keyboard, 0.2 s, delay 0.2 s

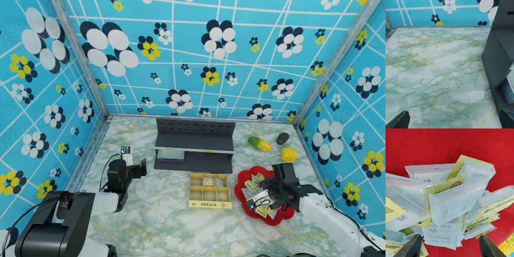R 323 740 316, -5 91 41, -42 -39 82, 60. L -244 715 448, 1 40 92, 100 -1 -1, 93. Camera 797, 2 74 67, 100 -3 0

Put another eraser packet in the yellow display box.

R> d1 r1 s2 x1
